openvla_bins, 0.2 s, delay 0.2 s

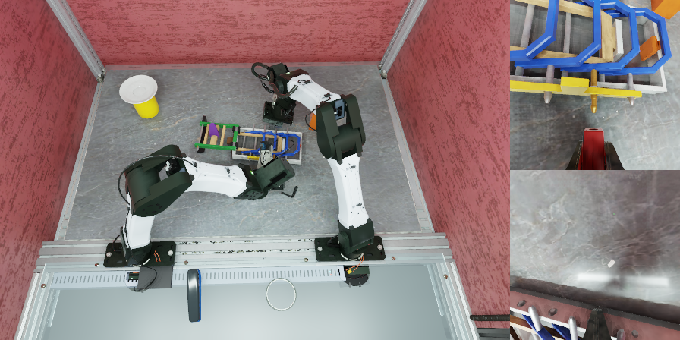R 56 -153 1076, -26 42 87, 96 21 19, 0. L 56 12 984, 26 -20 95, 96 -4 -27, 17. Camera 917, 0 -46 -89

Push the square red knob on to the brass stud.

128 128 128 128 128 128 0 128 127 128 128 128 128 0
